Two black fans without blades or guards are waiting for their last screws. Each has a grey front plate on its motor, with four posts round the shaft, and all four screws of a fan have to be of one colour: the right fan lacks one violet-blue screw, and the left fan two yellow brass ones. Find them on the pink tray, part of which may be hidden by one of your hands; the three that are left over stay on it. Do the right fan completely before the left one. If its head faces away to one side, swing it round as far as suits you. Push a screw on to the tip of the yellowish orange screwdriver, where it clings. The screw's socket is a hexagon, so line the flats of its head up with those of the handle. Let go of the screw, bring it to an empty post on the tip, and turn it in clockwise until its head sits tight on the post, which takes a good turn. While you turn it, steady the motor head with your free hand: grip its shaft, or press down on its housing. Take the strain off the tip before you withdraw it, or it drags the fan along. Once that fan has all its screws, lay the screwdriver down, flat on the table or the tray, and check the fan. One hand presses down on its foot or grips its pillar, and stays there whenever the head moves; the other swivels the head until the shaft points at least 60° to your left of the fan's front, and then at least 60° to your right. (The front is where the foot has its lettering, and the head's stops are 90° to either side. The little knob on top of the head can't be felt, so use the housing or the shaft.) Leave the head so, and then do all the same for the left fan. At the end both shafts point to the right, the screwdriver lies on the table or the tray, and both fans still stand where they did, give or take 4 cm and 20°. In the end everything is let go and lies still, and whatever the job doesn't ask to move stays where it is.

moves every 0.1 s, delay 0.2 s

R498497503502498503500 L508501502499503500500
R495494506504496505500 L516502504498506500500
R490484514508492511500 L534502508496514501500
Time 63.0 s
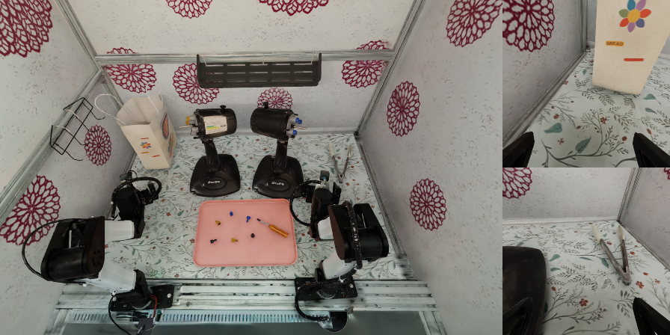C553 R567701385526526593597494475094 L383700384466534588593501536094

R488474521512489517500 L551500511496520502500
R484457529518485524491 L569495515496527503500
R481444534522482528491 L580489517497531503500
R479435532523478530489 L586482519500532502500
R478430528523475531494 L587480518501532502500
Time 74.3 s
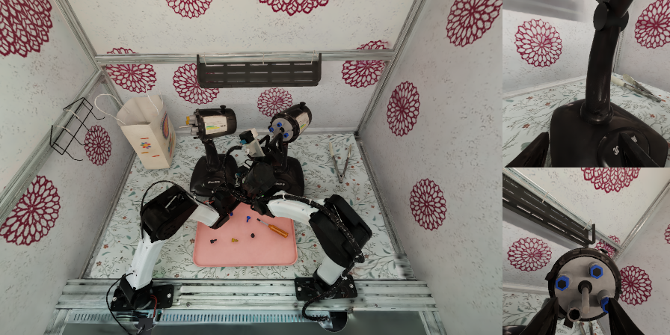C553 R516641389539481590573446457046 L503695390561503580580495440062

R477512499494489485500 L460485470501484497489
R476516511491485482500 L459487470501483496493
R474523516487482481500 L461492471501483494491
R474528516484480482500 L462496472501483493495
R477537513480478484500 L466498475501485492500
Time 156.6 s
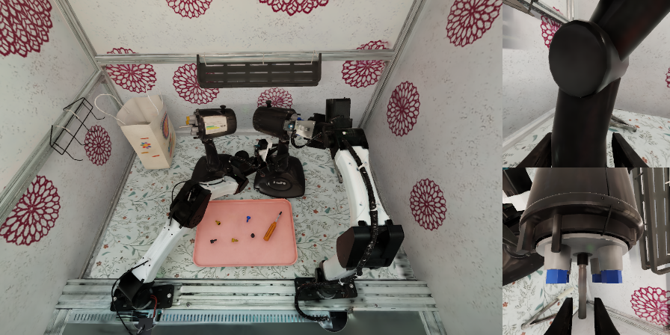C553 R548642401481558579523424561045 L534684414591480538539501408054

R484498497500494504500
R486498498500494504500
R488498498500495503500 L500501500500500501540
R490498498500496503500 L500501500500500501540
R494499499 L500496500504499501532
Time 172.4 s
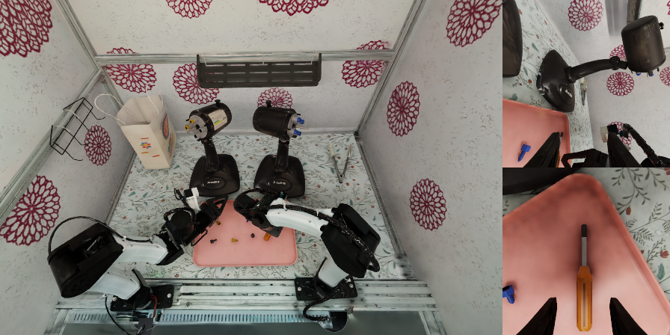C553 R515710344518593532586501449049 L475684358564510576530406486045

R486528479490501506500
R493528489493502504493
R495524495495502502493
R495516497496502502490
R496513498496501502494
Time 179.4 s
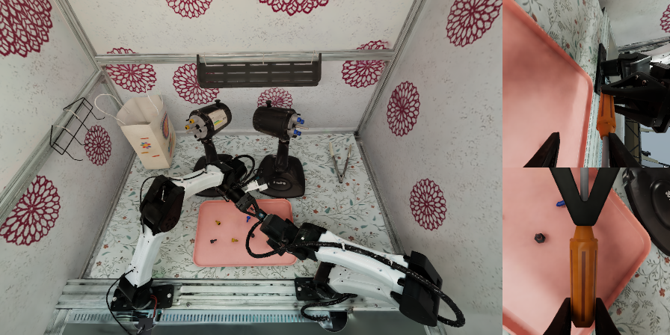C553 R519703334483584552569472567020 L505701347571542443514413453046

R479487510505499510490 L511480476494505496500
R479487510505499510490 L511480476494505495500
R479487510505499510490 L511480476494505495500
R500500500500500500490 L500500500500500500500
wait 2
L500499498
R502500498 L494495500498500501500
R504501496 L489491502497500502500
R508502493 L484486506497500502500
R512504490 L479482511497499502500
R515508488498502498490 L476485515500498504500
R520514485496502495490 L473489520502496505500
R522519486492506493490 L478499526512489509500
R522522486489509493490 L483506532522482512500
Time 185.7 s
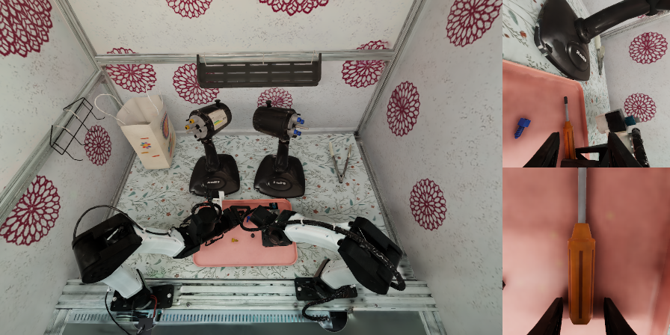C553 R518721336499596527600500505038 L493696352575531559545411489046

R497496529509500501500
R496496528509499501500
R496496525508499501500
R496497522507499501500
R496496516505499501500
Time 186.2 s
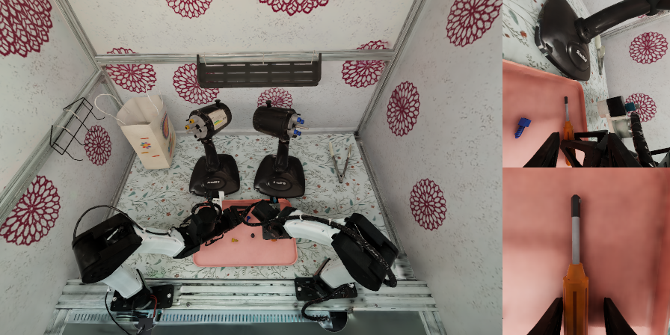C553 R519721344500594534600499504038 L493697352575531559545411489046

R496496511504500501500
R496496508503500501500
R496496506
R496496505
R497496505
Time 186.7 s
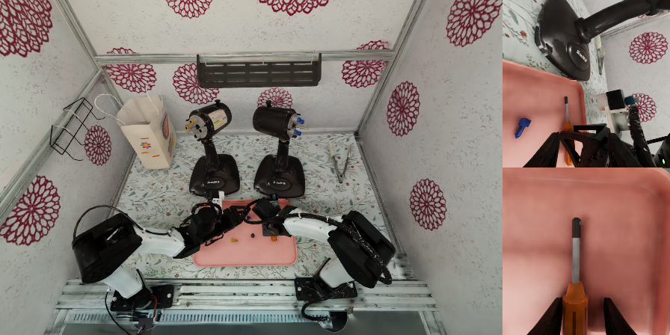C553 R519721347499593537600499505038 L493697352575531559545411489046

R497496505
R497496504
R497496504
R497497503
R498498502
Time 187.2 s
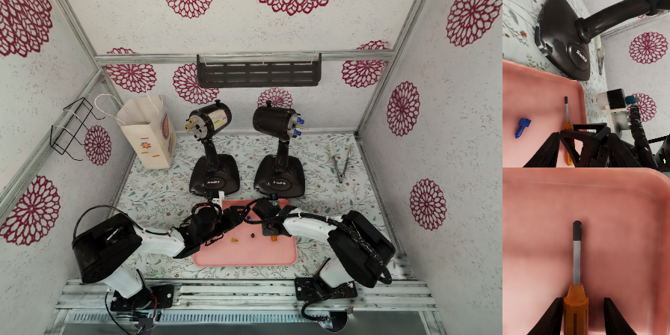C553 R518721348499592538600499505038 L493697352575531559545411489046

hold
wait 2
R498500499500501501495
R495500499499501501495
R495500499499501501490
R496500498499501501493
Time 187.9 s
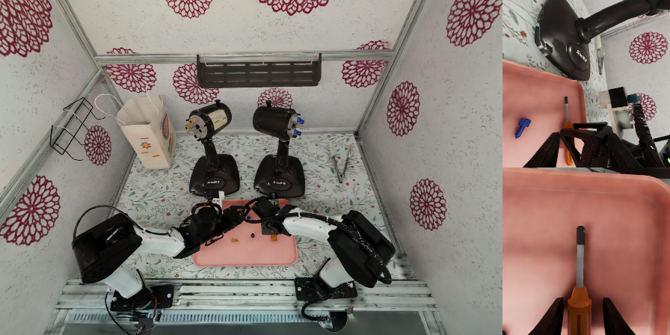C553 R518720349499592539600499505035 L493697352575531559545411489046

R499501497
R499501497
R499501496
R499501496
R500501497499500500473
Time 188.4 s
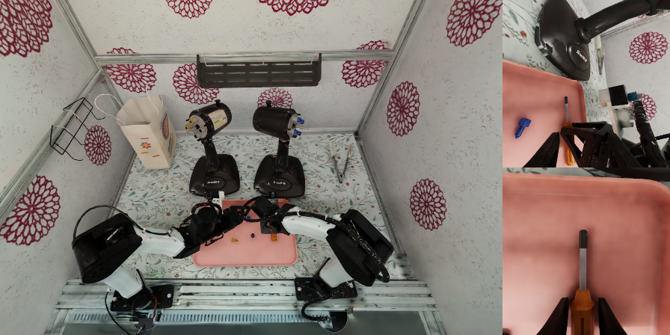C553 R517720349499592539600500503027 L493697352575531559545411489046

R500501497499500500473
R500501497499499500481
R500501497499499500481
R500501498499499500481
R503495496498500499490
R505490494497500498490
R502476498497506501490
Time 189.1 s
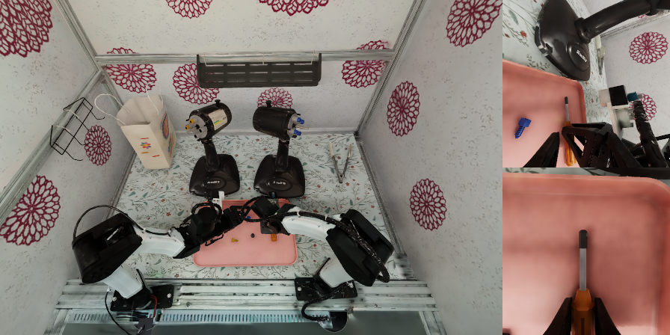C553 R517720349499592539600500503020 L493697352575531559545411489046

R497463505498512506490
R492462514499524513490
R492469518497532517490
R498480518495538518490 L502498500501499499500
R499486518494539518490 L504497501501498499500
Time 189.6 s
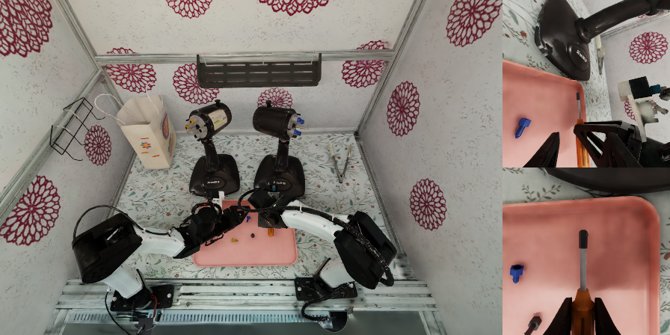C553 R515710351498593538599506491020 L493697352575531559545411489046

R498489517493539517490 L511494498501497496500
R497488517493538517490 L519491496500496494500
R497487518494537517490 L522490494500497493500
R499487518495535516490 L521487496500498492500
R500490515496529513490 L515485500501498493500
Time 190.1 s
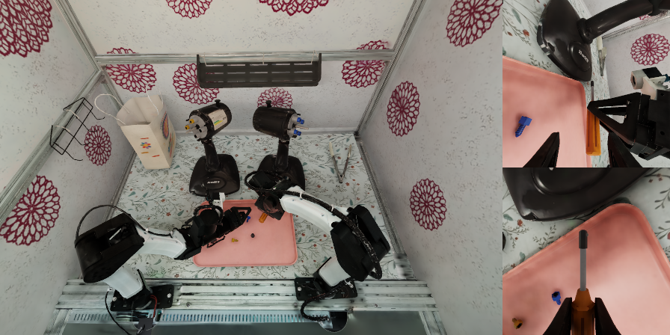C553 R513704359494594534581524447020 L495698351573531560546412490046

R500493512497523510490 L511486502501498494500
R501496507498514506490 L513488506501499494500
R502498504498508504490 L517490510501499494500
R502499503499505502490 L525494516501500495500
R502499504499503501490 L529496519501500495500
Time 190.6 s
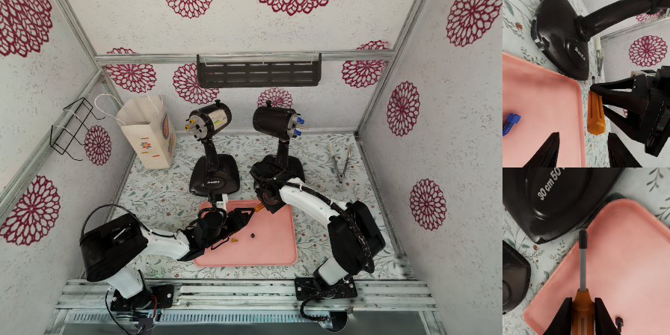C553 R512701363492594533558531425020 L498697351573530562544411492046

R501498504 L528495518501500495500
R501498504 L523493516501500495500
R501499503 L515491511501500495500
L510490508501500495500
L508491504501500496500
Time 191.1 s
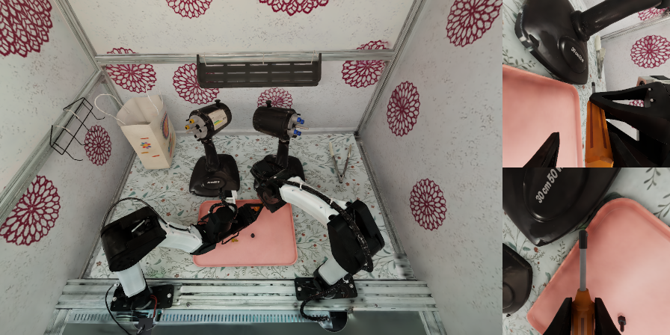C553 R512700364492594532555531423020 L505699356573530562544410492046

L508491503501500496500
L508491503501500496500
L508491503501500496500
L507492503501500496500
L504495501
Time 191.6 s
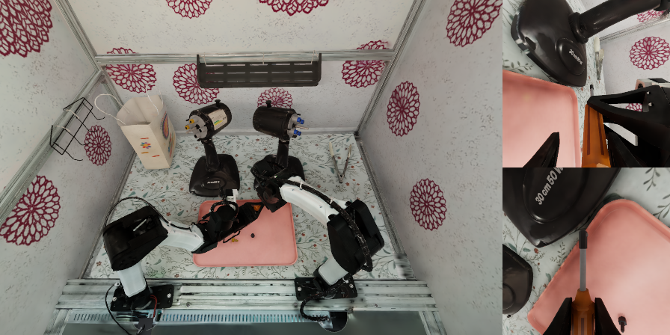C553 R513700364492594532555531423020 L506699357573529562543410491046

L502498500
hold
hold
hold
hold
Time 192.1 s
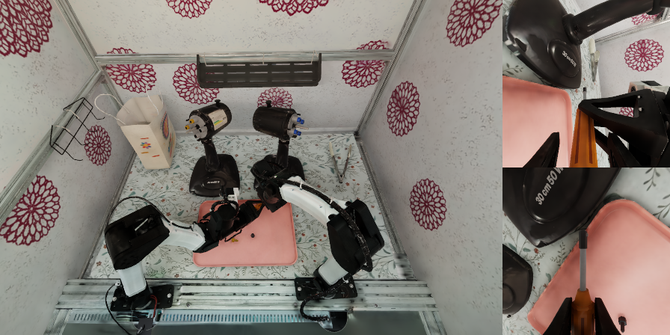C553 R513700364492594532555531423020 L507697358574526563540409491046

L502501502499501501486
L503502504499501502486
L504502503499501502493
L501505502499501503500
L499506501499501503500
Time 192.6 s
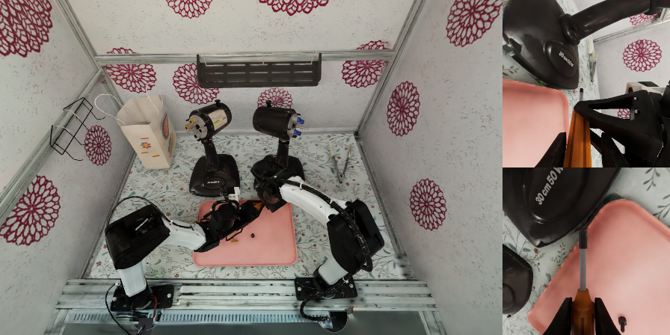C553 R513700364492594532555531423020 L508696359574525562539408490033

L498505500499501503500
L498505500
L498505501
L498504501
L499503501
hold
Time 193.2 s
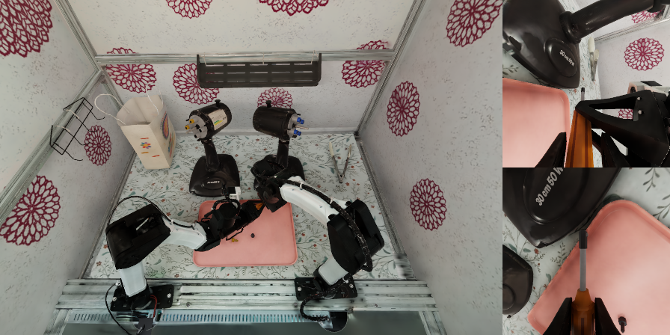C553 R513700364492594532555531422020 L509697359574526562540409491033

hold
hold
hold
hold
hold
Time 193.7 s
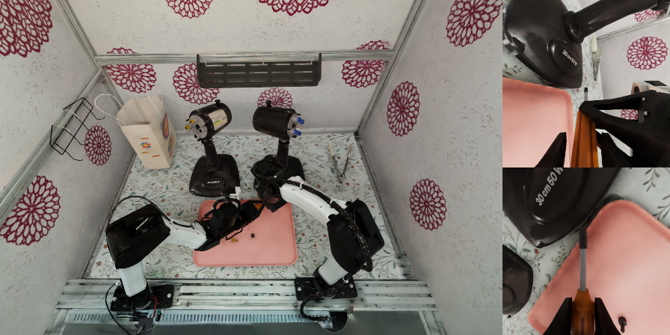C553 R513700364492594532555531422020 L508698359574528561542409491033

L500499500500500500494
L500499500500499500494
hold
hold
hold
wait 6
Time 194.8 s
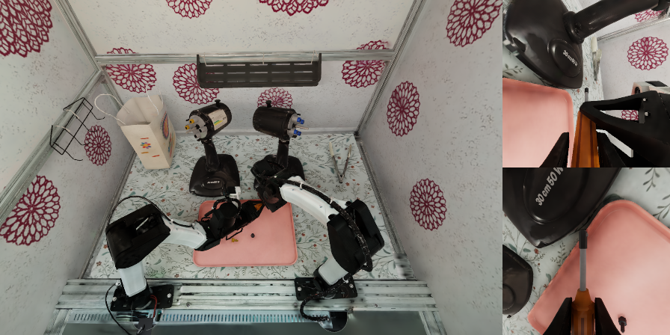C553 R513700364492594532555531422020 L508698359574528562542410491028

L500499500500500499473
L500499500500500499473
L500500500500500500482
L500500500500500500482
L500500500500500499482
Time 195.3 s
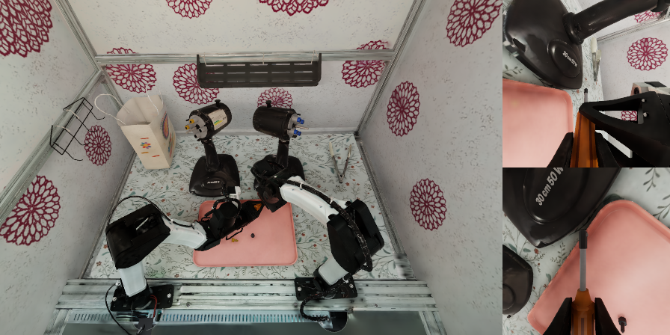C553 R513700364492594532555531423020 L508697359573528562542410491020

R500500500500500500521
R500500500500500500521
R500500500500500500518
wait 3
R501497497 L500502501500502503490
R501494494499500499500 L499505502500503507490
R503486491 L498505505501504513490
R504478489 L497503509502506517490
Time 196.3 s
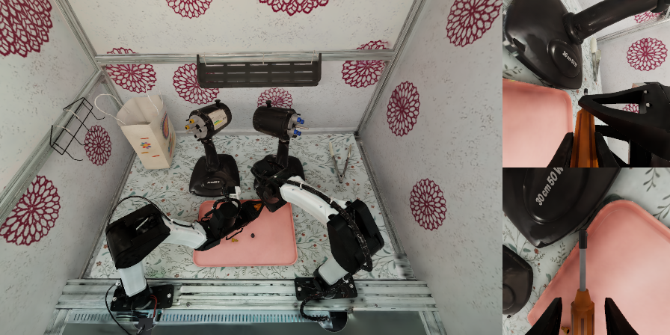C553 R513700364492594532555531422040 L508698359573529562542410491020

R502470487501497501500 L494496512503507520490
R501465485503494502500 L491492511503509521490
R499470483505486503500 L488487508503511522490
R497477481507479504500 L486486506503512523490
R494486478509472503500 L480487502502514525490
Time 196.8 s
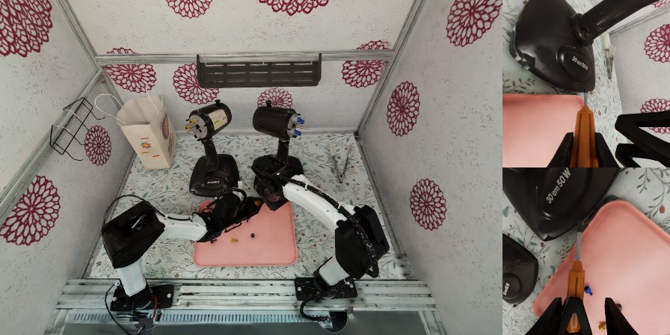C553 R513692362490594533557533425040 L507699364570541559558419487020

R493495476510468502500 L476487499501516527490
R487500477512463500500 L467483493500519529490
R483501479515459500500 L462478489499521530490
R478503480517455499500 L454472480498524530490
R476505480518453499500 L448469472496526529490
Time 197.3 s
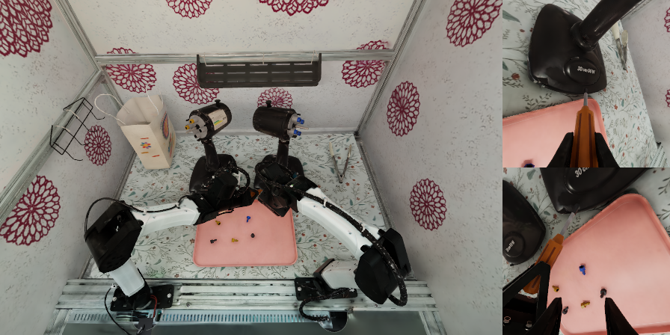C553 R511688353473589537580542457040 L499690368564559550576441473020

R473508480519451498500 L442467462495527527490
R472510480519451498500 L439465455494528525490
R472511479520451497500 L446467455495525520490
R472511478521451497500 L453469457496523516490
R474511478521451498500 L467481464497518511490
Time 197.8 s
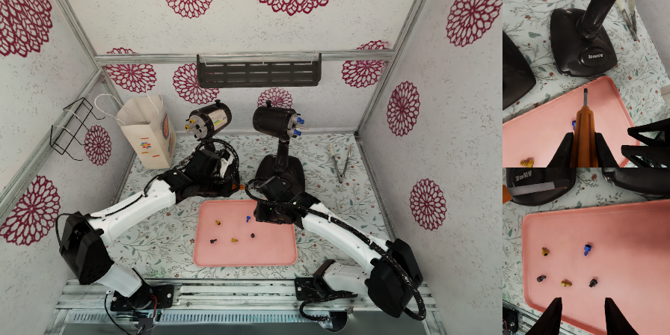C553 R503693344458585532591539516040 L482673363556575536580463452020

R476511479522451499500 L477489472497513508490
R476511481522451499500 L486496479497509505490
R476511481523450500500 L490497484497506503490
R471512485522450501500 L492495488497504501490
R469517488521450500500 L493494490498503500490
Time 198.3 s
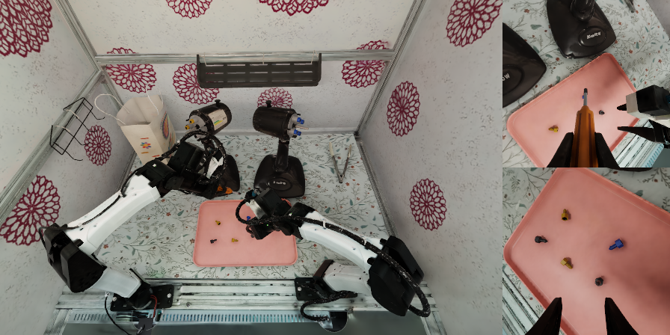C553 R497698337448582523570526567040 L475668357553580528576470442020

R465521493519452501500 L494493491
R463521496518454502500 L495493491
R469514498514463503500 L496493492
R473505500512472505500 L497494494
R480495501508482506500 L498497497
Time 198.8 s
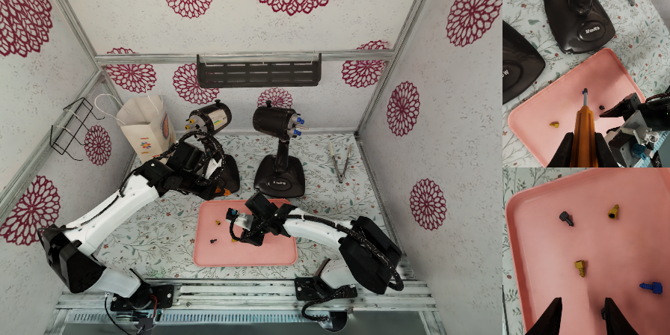C553 R488709334445583507523508597040 L474668355553581526574470440020

R486493500505489506500
R490493498502494505500
R492494497501496505500
R493495497500497504500
R493495497500498504500
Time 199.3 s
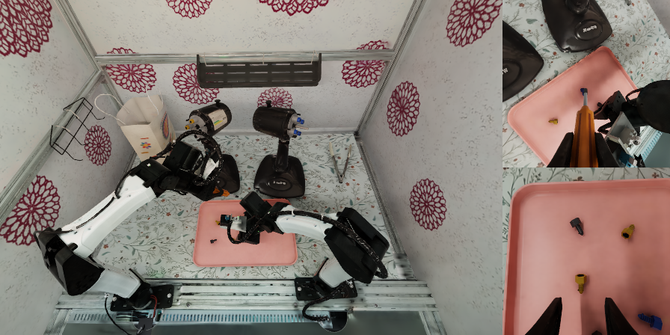C553 R483711335443582504506500600040 L473667354554580525574469440020

R495496497499498503500
R496497498
R498498499
hold
hold
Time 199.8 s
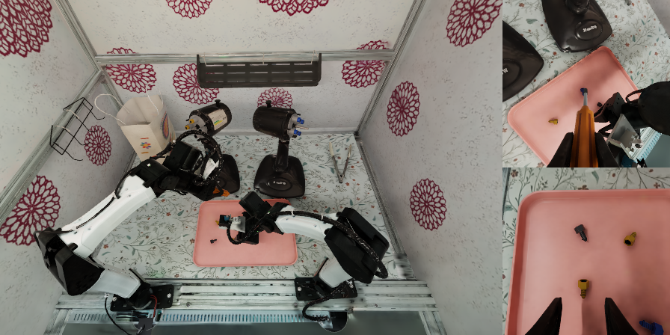C553 R482710334440580502503500600040 L473667354554580525574469440020

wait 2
R497504503501501501500
R493509504502501501500
R491520504
R492530502
R497530500499503498492
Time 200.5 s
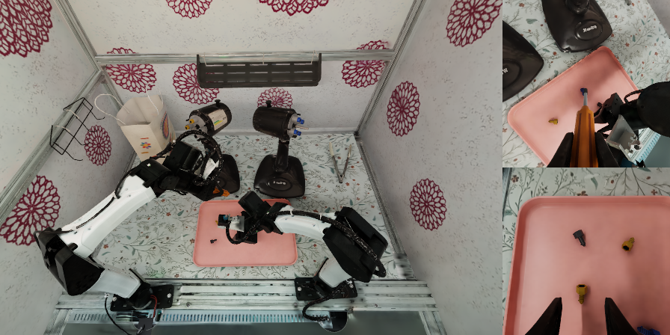C553 R480710335438579502502499600040 L473667354554580525574469440020

R501527499499503497492
R504519499499503497491
R505516500500503497495
R507515499499503497500
R509514498499503496500
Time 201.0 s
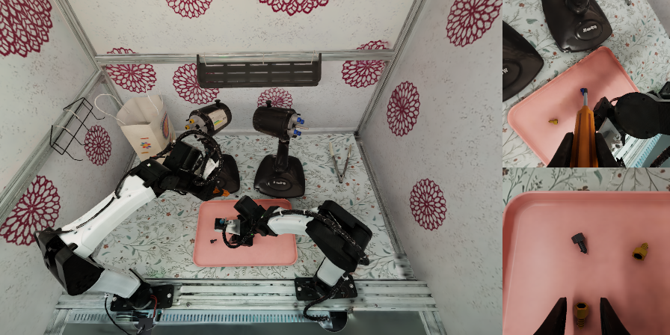C553 R476717335438578501501500600030 L473667354554580525574469440020

R509513498499503496500
R510512497499503496500
R510512497499503496500
R510513497499503496500
R508510498499502496500
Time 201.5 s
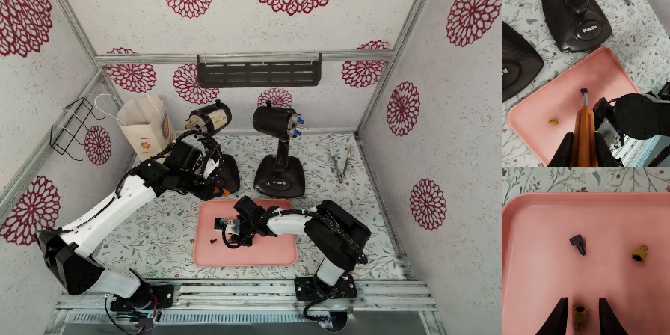C553 R476718335438578501502500600029 L473667354554580525574469440020

R504506500
R502503501
R501502500
hold
hold
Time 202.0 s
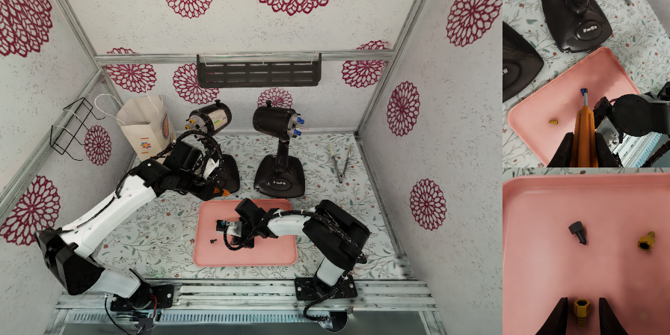C553 R478720335440580502504500600029 L473667354554580525574469440020

R501500499500500500472
R500500499500500500472
R500500499500500500487
R500500500500500500487
R501500500500500500487
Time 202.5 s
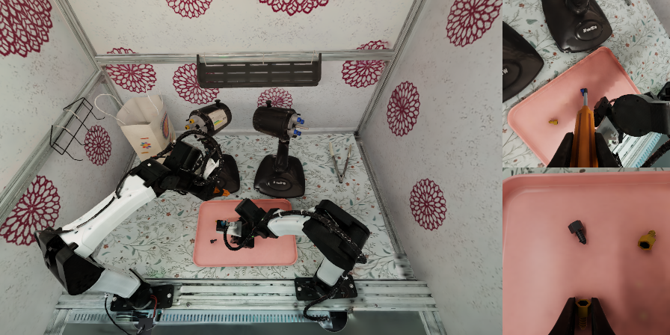C553 R478720334440580502504500600014 L473667354554580525574469440020

R504495498499500498490
R507490496498500497490
R504466499500500499490
R500442503503499502490
R498430500511493516490
R502432493518486527490
R512455491509488535490 L502503492498502502490
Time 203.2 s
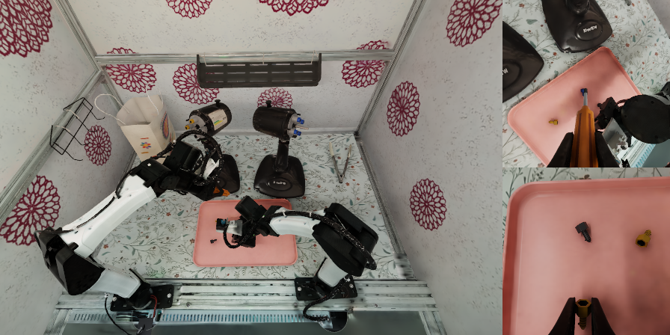C553 R479712334440580502504500600014 L473667354554580525574469440020

R512470497499491540490 L503506485496505504490
R509481509493495540490 L506511468494511508490
R507481514493497538490 L508515452491518512490
R501476516496495535490 L509515445491522513490
R497473516499494533490 L506514448492522513490
